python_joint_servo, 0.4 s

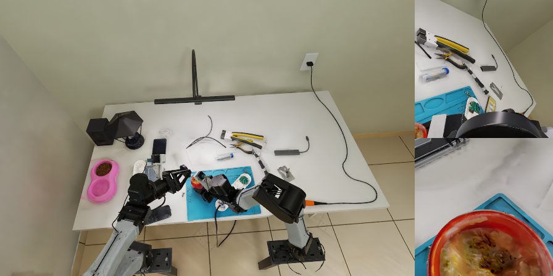R joints 51 115 44 41 -1 -1, 298 72 18, 52 68 -52, 79 -61 0, 56. L joints -16 50 26 12 38 -41, 265 116 232, 58 -80 -17, -47 -49 73, 55. Camera -101 33 987, 56 -1 -83, -6 -100 -3
right.servo_j([0.885, 2.012, 0.763, 0.708, -0.021, -0.019])
right.gripper.move(0.056)
left.servo_j([-0.279, 0.880, 0.458, 0.213, 0.660, -0.715])
left.gripper.move(0.055)

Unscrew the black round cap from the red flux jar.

right.servo_j([0.884, 2.018, 0.768, 0.694, -0.025, -0.022])
right.gripper.move(0.080)
left.gripper.move(0.014)
